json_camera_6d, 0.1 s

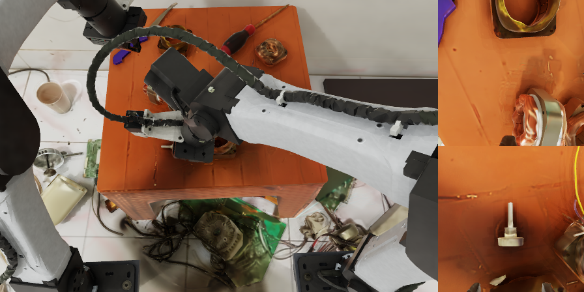R -63 -10 588, -31 19 93, 9 -97 23, 42. L -165 -197 613, 22 19 96, 95 20 -26, 0. Camera 615, 2 -37 -93
{"right": {"position": [-0.063, -0.010, 0.588], "rotation": [-0.947, -0.155, -0.280, 0.092, -0.969, 0.227], "gripper": 0.042}, "left": {"position": [-0.165, -0.197, 0.613], "rotation": [0.236, -0.962, 0.140, 0.946, 0.195, -0.258], "gripper": 0.000}}

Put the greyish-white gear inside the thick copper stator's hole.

{"right": {"position": [-0.073, -0.010, 0.602], "rotation": [-0.945, -0.145, -0.294, 0.082, -0.973, 0.216], "gripper": 0.042}, "left": {"position": [-0.165, -0.197, 0.613], "rotation": [0.236, -0.962, 0.140, 0.947, 0.194, -0.258], "gripper": 0.000}}
